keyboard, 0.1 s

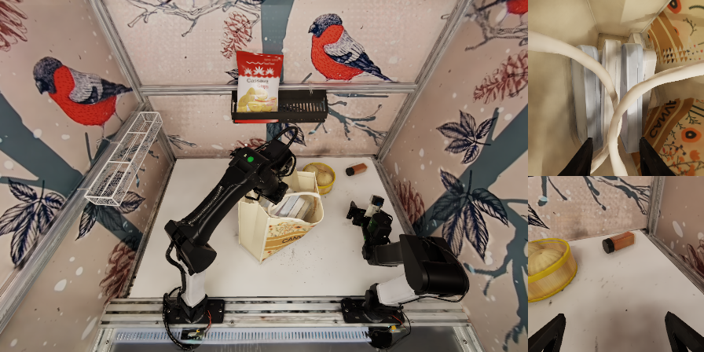R 411 789 488, 18 26 95, 98 8 -21, 92. L 31 604 418, 24 93 26, 80 -4 -60, 41. Camera 887, -1 77 64, 100 1 0

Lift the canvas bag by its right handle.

L> f7 k1 j1 x1
